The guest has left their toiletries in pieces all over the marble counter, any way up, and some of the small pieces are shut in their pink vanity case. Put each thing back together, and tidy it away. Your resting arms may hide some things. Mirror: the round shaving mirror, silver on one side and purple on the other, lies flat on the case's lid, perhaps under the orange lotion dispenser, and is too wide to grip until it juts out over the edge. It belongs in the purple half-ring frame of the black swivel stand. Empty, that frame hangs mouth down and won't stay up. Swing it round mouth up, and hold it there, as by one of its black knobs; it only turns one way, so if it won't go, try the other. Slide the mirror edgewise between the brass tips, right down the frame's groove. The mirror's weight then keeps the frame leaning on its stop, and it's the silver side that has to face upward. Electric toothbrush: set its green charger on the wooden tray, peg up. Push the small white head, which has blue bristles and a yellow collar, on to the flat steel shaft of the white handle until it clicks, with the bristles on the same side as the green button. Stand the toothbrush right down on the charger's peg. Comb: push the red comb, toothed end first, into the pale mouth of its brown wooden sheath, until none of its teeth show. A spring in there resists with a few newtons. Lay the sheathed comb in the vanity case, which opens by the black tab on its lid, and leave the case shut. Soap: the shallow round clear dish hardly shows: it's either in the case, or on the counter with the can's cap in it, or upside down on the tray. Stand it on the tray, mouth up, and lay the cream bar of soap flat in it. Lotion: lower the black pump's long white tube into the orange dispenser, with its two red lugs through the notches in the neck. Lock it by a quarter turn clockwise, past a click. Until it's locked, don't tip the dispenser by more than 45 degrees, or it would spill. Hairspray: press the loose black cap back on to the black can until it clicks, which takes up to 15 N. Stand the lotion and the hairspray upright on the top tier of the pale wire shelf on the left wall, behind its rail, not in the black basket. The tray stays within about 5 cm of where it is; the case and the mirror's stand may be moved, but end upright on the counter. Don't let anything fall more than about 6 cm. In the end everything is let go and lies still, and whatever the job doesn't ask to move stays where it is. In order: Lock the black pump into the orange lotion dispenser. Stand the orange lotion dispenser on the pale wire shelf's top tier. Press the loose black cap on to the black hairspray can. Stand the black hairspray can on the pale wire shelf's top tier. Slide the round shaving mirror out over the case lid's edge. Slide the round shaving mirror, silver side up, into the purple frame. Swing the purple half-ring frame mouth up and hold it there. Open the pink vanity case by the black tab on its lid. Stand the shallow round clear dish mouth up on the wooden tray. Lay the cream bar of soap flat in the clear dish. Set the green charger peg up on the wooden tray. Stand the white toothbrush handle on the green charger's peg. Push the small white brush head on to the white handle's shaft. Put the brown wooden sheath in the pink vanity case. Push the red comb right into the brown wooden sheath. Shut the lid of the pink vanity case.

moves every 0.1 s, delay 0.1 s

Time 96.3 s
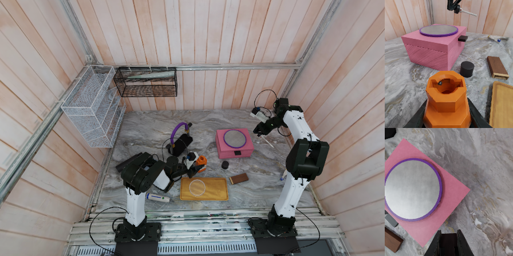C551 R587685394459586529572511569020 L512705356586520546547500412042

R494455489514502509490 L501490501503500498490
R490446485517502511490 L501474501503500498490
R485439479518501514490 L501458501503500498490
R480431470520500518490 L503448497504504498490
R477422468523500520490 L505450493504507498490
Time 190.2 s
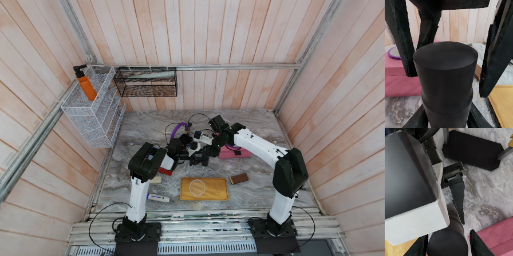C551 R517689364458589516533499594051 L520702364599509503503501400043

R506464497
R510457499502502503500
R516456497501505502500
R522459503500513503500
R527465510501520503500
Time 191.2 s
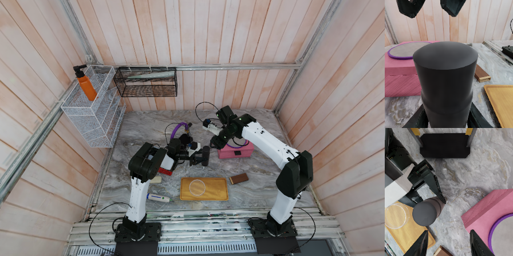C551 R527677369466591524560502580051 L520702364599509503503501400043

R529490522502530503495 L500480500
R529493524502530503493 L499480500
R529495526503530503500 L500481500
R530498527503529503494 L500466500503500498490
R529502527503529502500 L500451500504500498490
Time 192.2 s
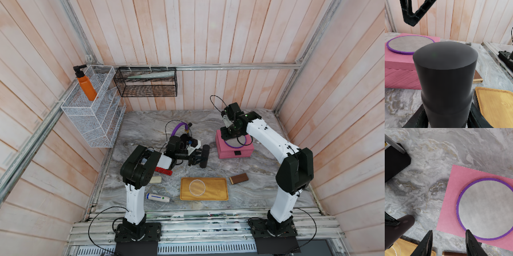C551 R544681383486592536595503531041 L518696361598517505508488401043

R517498520504516502493 L485423512515490492490
R519498523504518502493 L479419513514487492490
R515495519505514502500 L483427512515490492490
R515494520505514501500 L483425512515489492490
R511492517505511501500 L486435510514491493490
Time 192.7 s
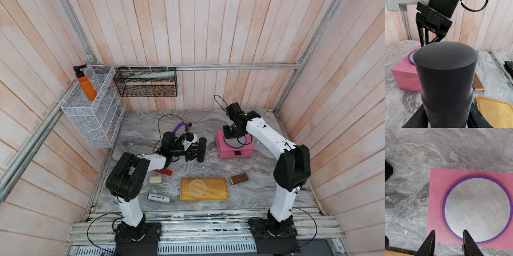C551 R549685386493593536599502514035 L513683363597516517519490402043

R514494520505513501500 L481429510513489493490
R518497521504516501500 L476421510515487492490
R516495518504513501500 L481427508516490492490
R517496518504514500500 L479425508516489492490
R514494515505511500500 L484434506515491493490
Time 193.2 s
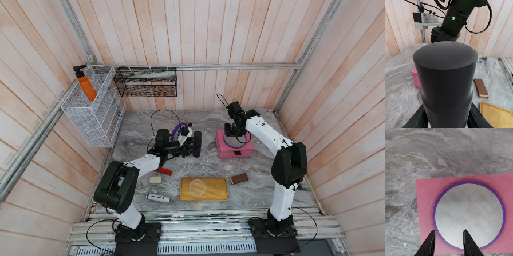C551 R553686391498593537600502500035 L507673366594516530532489406043

R517495517504514500500 L478428507514489493490
R515495515504511500500 L482431505516491493490
R518496517504513500500 L478424506517489493490
R515495512503510500500 L484430505518493493490
R517495515503512500500 L479423506518490493490
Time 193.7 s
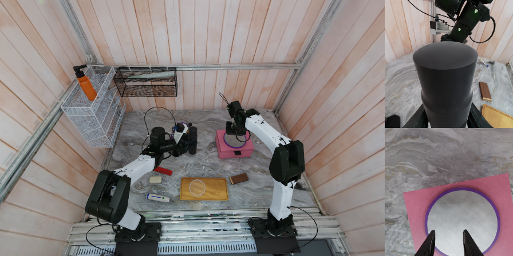C551 R557688394503593537599501488035 L502667367590518540543487411043

R514494512503510500500 L484426505518493493490
R512494509503507500500 L488428504519495493490
R511494506503506499500 L491427504521496493490
R515496510503510499500 L483420505521493493490
R515496510502509499500 L484421504521493493490
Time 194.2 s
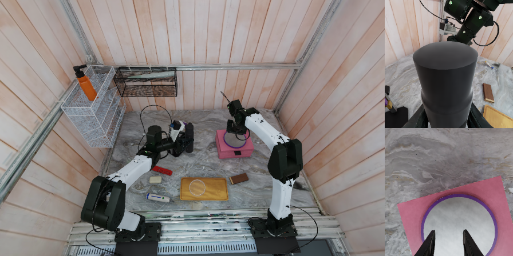C551 R559689397506592538598501480035 L498665369586521546550485414043

R513496509502507499500 L487420503522495492490
R511494505502505499500 L493426501522498492490
R514494508502508499500 L486422502521494493490
R514494508503508499500 L486423502521494493490
R513494508503506499500 L487423501522495493490
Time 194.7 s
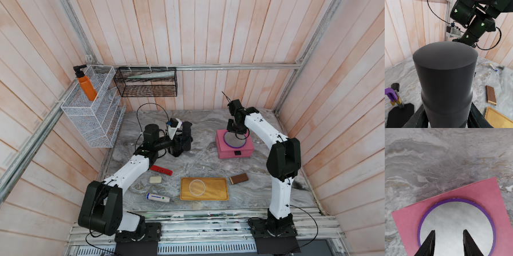C551 R561690399509592537596501474035 L494661370583522552555485418043

R511494505502504499500 L492425500523498493490
R515496509502508499500 L485419501522494493490
R514496509502508499500 L485420501522494493490
R513496508502507499500 L487421500523495493490
R511495504502505499500 L492425498523498493490
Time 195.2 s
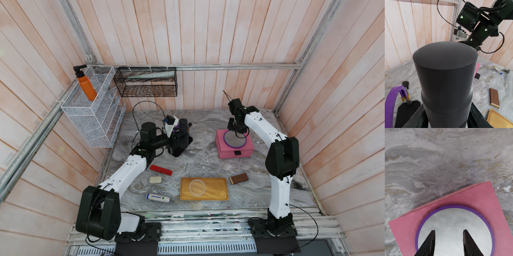C551 R563690401512592537595501468035 L491657371579522557560486421043

R510493505502504499500 L492427498522498494490
R510492505503504499500 L493428498522498494490
R510492505503503499500 L493427498523498494490
R509493504502503499500 L494428497523499493490
R509493504502503499500 L494428497523499493490
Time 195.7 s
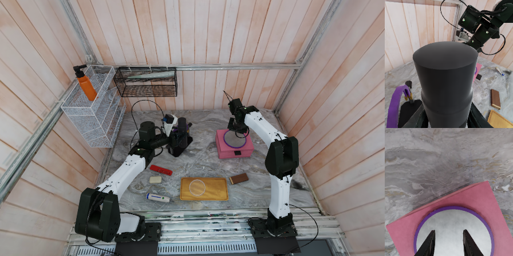C551 R563691401512592536594501466035 L490657371578523558562485423043

R509493504502503499500 L495427497524499493490
R509493504502502499500 L495428497524499493490
R509493504502502499500 L495428497524500493490
R509494505502502499500 L495427496524500493490
R509494504502502499500 L495427496524500493490
R508494504502502499500 L496427496524500493490
R508493504503502499500 L496427496524500493490
R508493504503502499500 L496427496524500493490
R508493504502502499500 L496427496524500493490
R500500500500500500500 L500500500500500500490
L500500500500500500490
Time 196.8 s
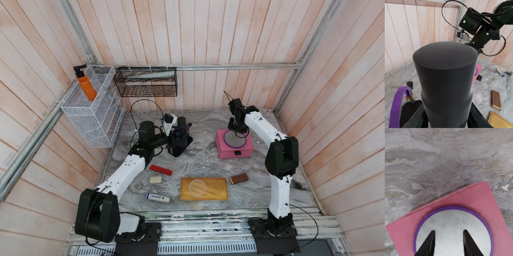C551 R563691401513592536594501466035 L489655372578521559562486423043

L501508500
R503499501
R503498501 L501496502504500499490
R503498501 L501494502505500499490
R503498501 L501493502505500499490
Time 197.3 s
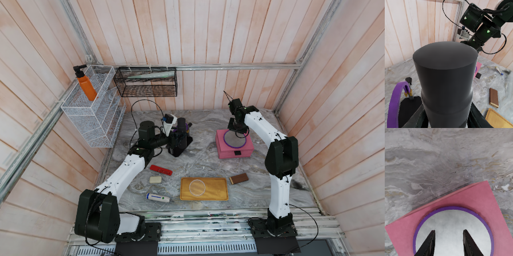C551 R563691401513592536594500466035 L489657371578525558563483424043

R502499501 L501493502505500499490
R500500500 L501493502505500499490
R499500500500500500500 L502492503506501498490
L502491503506501498490
L502491503506501498490
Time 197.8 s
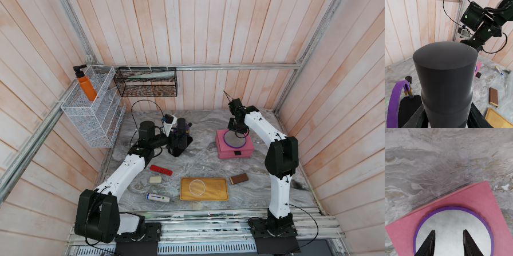C551 R563691401513593536594500465035 L489658371577526558563482424043

L502491502507501498490
L502490502507501498490
L502490502507501498490
L502491502507501498490
L502490502507501498490
L502490502507501498490
L502490502507501498490
L502490502507501498490
L502490502507501498490
L502491502506501498490
L501491502506501499490
L501492502505501499490
L501493501504501499490
L501493501504501499490
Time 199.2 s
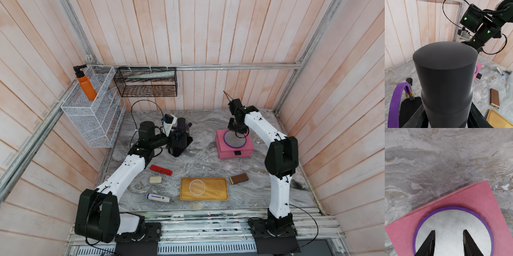C551 R563691401513593536594500465034 L489657371577524558563483424043

L501493501504501499490
L501493501504501499490
L501493501504501499490
L501494501504501499490
L501494501504501499490
L501495501503500499490
L501496500
L501497500
L501497500
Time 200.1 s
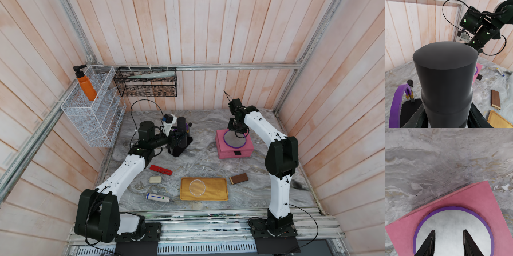C551 R563691401513592536594500465034 L489656372578523559563484424043

L501497501
L501496501
L501496501
L501496501
L501497501
L501497501
L500497501
L500498501
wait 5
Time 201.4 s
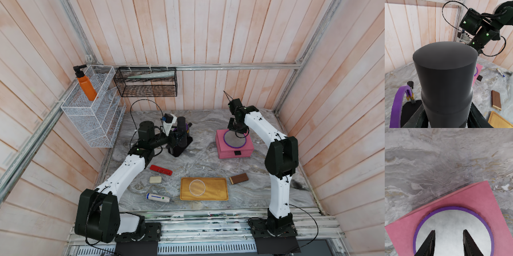C551 R563691401513592536594500465034 L489656372578522559563485423043

hold
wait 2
L499502500
L499502500
hold
hold
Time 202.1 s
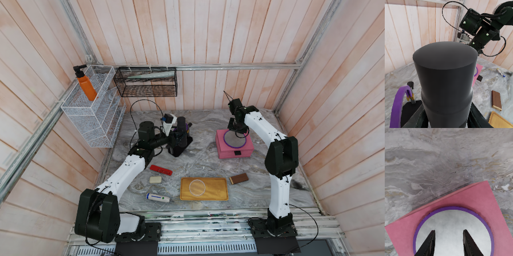C551 R563691401513592536594500465034 L489656372578522559563485423043

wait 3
R505500504500504500500 L492487501500496500490
R511500507501508499500 L484475503500492499490
R516501510501511499500 L477463505501488499490
R515502507500510499500 L478458504503488499490
R519501508500511499500 L476450503505487498490
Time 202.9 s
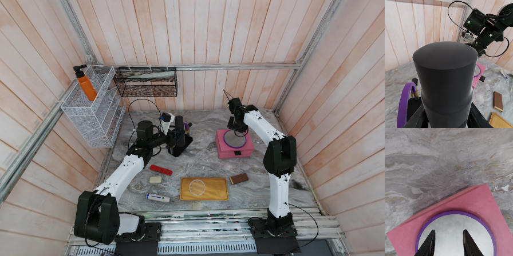C551 R564691403515592536592501461034 L486654373574523563567484428043

R521500508501512498500 L474451502504486498490
R522500509501514498500 L469451504502484499490
R518501506501511498500 L474459503502487499490
R516504505500510498500 L473459502502487499490
R515507503500509498500 L470461501502486499490
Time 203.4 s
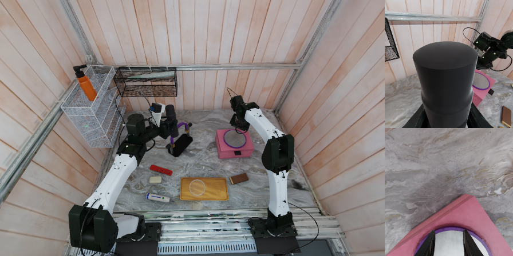C551 R570691407520591535586501449034 L478639375564519575577486438043

R515509505500509499500 L466456502502483499490
R513508503500508499500 L472459499503486499490
R510509503500505499500 L471458498503486499490
R507510502501503499500 L468459498503485500490
R505513501 L462456500503482500490
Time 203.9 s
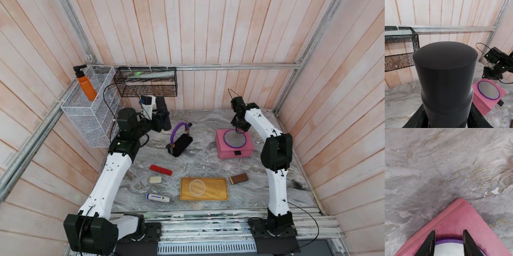C551 R573694408524591533582500442034 L468629378552518584586486450043

R505513501 L469462498503485500490
R505508501 L468464498502485500490
R504501503 L465467498501485500490
R504501502 L460463500502482500490
R505501501 L468469500502486500490
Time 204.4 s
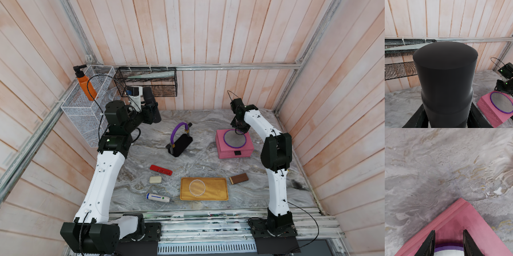C551 R573697409524591533581500442034 L457616379536515592593487466043

R505501500 L467474501501485500490
R505501500 L463477502500484501490
R505501500 L457473503500482501490
R505501500 L466475501501485501490
R505502500 L466475499502485501490
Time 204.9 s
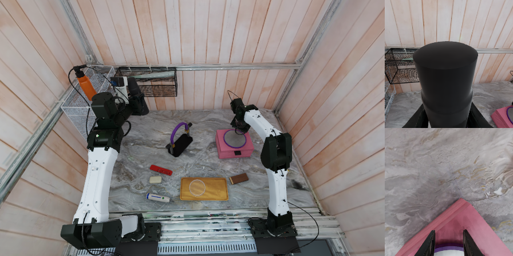C551 R573697409524591533581500442034 L444607381518513597598488483043

R505501500 L463477499501485501490
R504501500 L455474501501482501490
R504499500 L463477499502485501490
R504500500 L464479498502485502490
R504500500 L462479497502485502490
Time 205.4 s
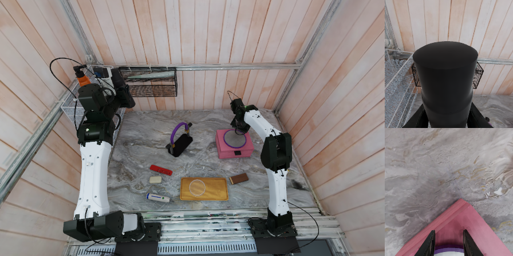C551 R573698409524591533581500442034 L431600383501511599599490500043

R504500500 L455475499502483502490
R504500500 L463478497502485502490
R504500500 L464479497502486503490
R504500500 L462480496502486503490
R504500500 L454477497503484504490
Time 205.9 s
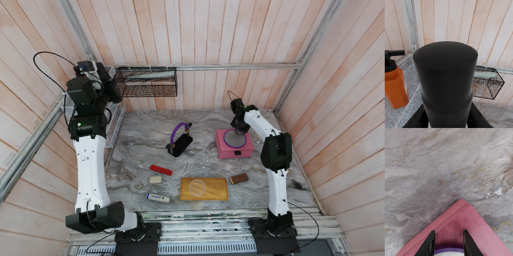C551 R573698409524591533581500442034 L417594385485509598598491516043

R503500499 L463481496502486504490
R502499499 L464482496502486504490
R501498499 L462481496502486505490
R501498499 L455478496503484506490
R501498498 L462481494502487505490
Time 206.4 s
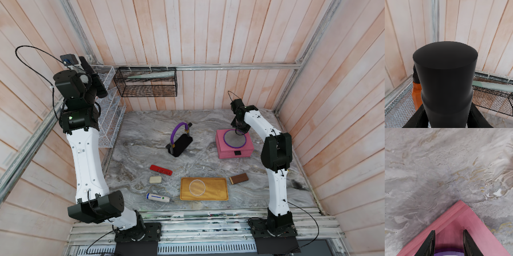C551 R574698409525591533581500441034 L402589386469506595595492532043

R501498498 L464483494502487505490
R501498498 L466482494502488505490
R501498498 L466481494502488505490
R500498498 L468483494502489505490
R500498498 L474487494501490504490
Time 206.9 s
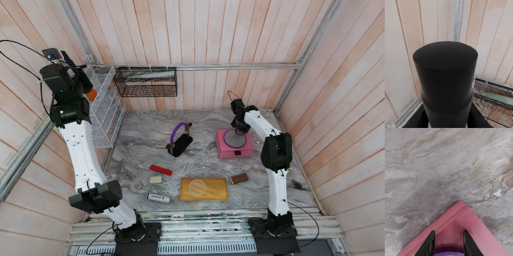C551 R574698409525591534581499441034 L388585387455502589589494545043

R500498498 L484495493498493503490
R500498498 L490500492496495502490
R500498498 L494503491495496501490
R500498498 L495503491495497501490
R500498498 L495503491495497501490
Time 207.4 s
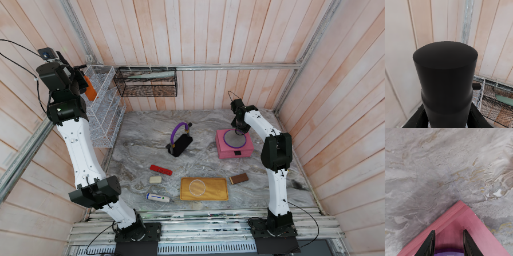C551 R574698409525591534581500441034 L384586388451505587587496549043

R500499498 L495503492495497501490
R500498498 L495503492495497500490
R500499499 L495501492496497501490
L496499492498497501490
L496496492499497502490
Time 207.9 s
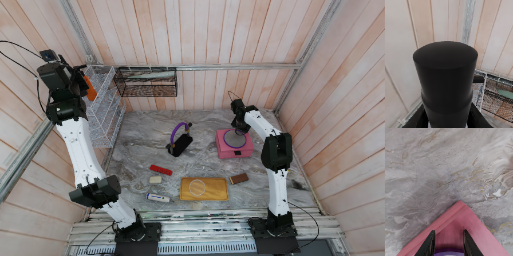C551 R574698409525591534581500441034 L383589387451511586587497550043

R500498499 L496495492499497502490
L496495492499497502490
L496495493499498502490
L496494493500498502490
L497494493500498502490
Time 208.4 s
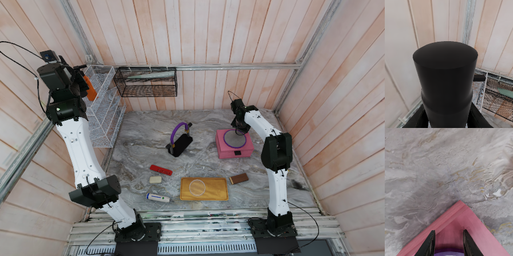C551 R574698409525591534581500441034 L383590387450512586586497550043

L497493493500498502490
L497493493500498502490
L497493493500498502490
L497493493500498502490
L497493493500498502490
L497493494500498502490
L498496496
L499499498
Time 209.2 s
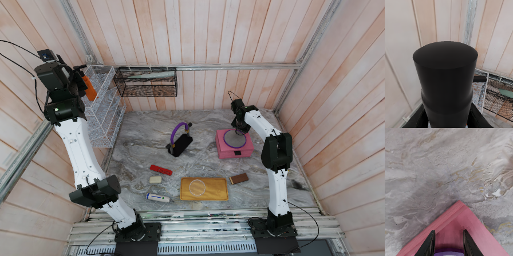C551 R574698409525591533581499441034 L383588386449511586586498551043

L499502500
R498499502 L499502500
R498499502
R498499502
R498499502
R498499502
R498499502 L498513500
R498499502 L497525499500499501490
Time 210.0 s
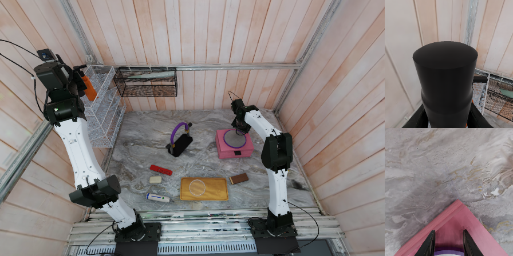C551 R574698408525591532581499441034 L382588386449511585586498552043

R498499502 L498533499
R498499502 L501519495504499502490
R498499502 L503492491510500505490
R498499502 L505484489511500505490
R498499502 L504489491509500504490
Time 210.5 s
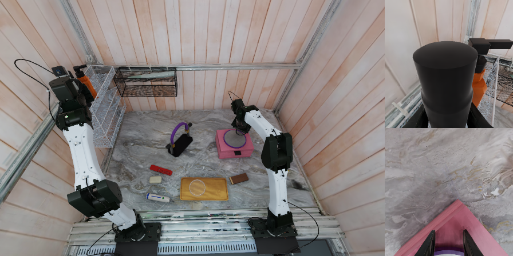C551 R574698408525591532581499441034 L381605387448518584585500552043

R498499502 L503492492507500503490
R498499502 L503496494506500502490
R499499502 L503498494504500502490
R499499502 L503501494503500501490
R499499502 L503504494
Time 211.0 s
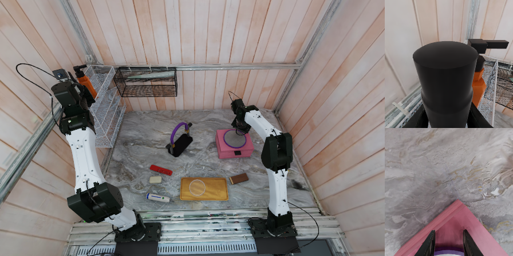C551 R574698408525591532581499441034 L381605387448512585585499552043

R499499502 L503507495
R499499502 L503510495
R499499502 L502510496
R499499502 L502510497
R499499502 L502510497
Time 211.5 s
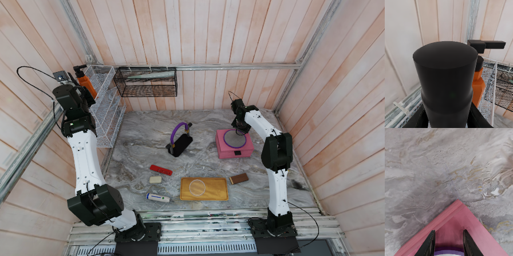C551 R574698408525591532581499441034 L381605386448508585585499552043

R499499502 L502510497
R499499502 L502510497
R499499502 L502510497
L502510497
L502510497
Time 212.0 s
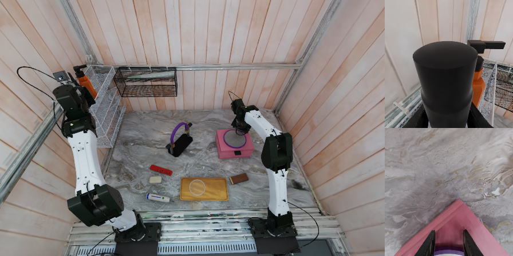C551 R574698408525591533581499441034 L381605386448507585585499552043

L501510498497500498490
L500510500497500498490
L500509500497500498490
L500510501497500498490
L500510501497500498490
L500509500497500498490
L500509500497500498490
L500510501497500498490
L500510501497500498490
L500510500497500498490
L500510500497500498490
L500510501497500498490
L500509501497500498522
L500510501497500498522
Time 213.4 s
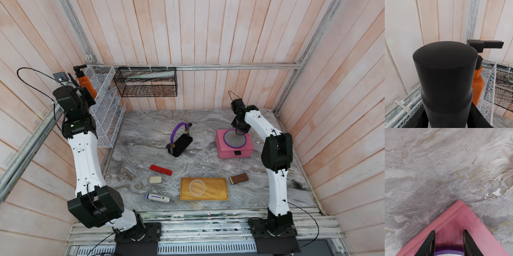C551 R574698409525591533581500441034 L382605385448507585585499552043

L500509501497500498520
L500507500
L500504500
L500503500
R501502500 L508498488
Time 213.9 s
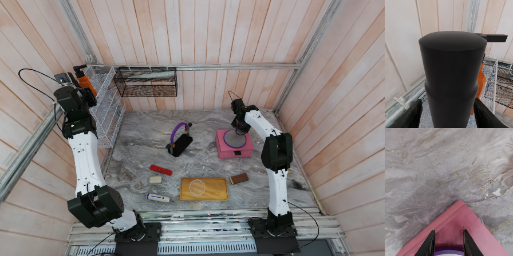C551 R574698409525591533581500441034 L382607385448509585585499553064

R502505500 L515494475
R502505500 L515493476
R501505499 L521485472501501500500
R502506498 L524485472501502499500
R502506497 L519495480499502498500
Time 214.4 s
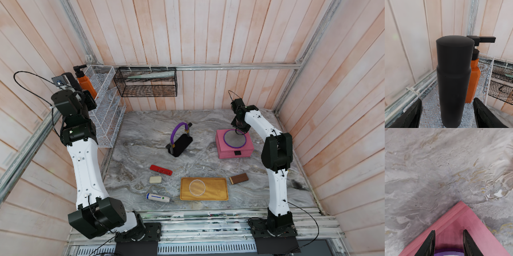C551 R574698410524591535581501441034 L386604377447509584585499553064

R500506494 L528495488499507498500
R497506491 L534494495498511498500
R495507488 L543493499498515498500
R498505489 L534492499499512498500
R494505486 L537487499501513504500
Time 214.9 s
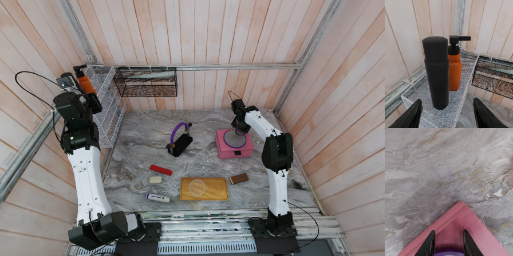C551 R574698409524591535581501441034 L396602372455511588589499546064

R490505484 L542485500502514509500
R490505484 L540486501502514510500
R488505481 L541495503501515514494
R488505480 L540504506501514518494
R486506477 L543514508501515522495
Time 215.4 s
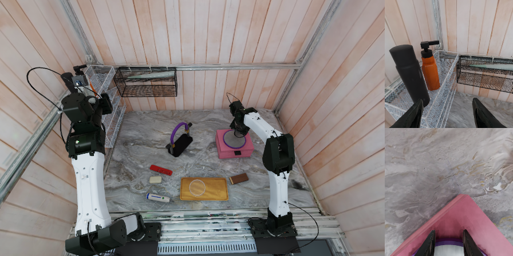C551 R571698405525590535581501441034 L410600372468508594595508531060

R485507476497501500500 L544515507502515524500
R488508480497501500500 L529503504504510519500
R490509481496501500500 L526502502506509518500
R490510480496501500500 L527505501507509519500
R490511480496500500500 L527510501505508517500
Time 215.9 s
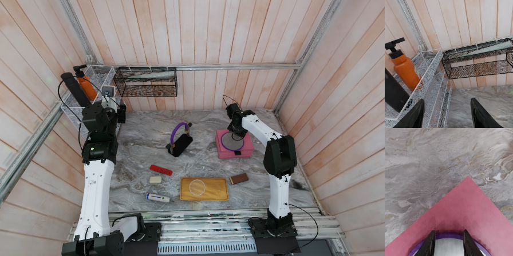C551 R567697401525590536580502440034 L423611374481507598594530517057

R489511478496500500500 L527513501505508518500
R488511478496500500500 L525513501506507518500
R490511479496500500500 L523516500505507518500
R490511479495500500500 L523517500505507518500
R490511479495500499500 L522518499506506517500
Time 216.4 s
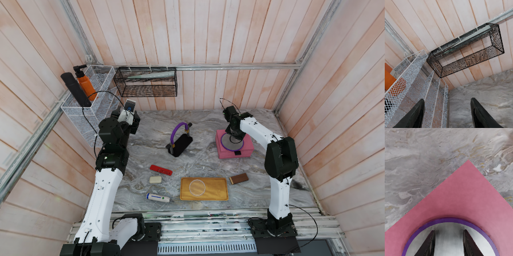C551 R564697396525590536580502441034 L433624374491506599587549505057

R490511478495500499500 L524521498506506517500
R493511480495500499500 L523523498505506517500
R497511483495501499500 L521522498506505517500
R500511487495501499500 L520522498506505516500
R501511487495501499500 L515511498506504512500
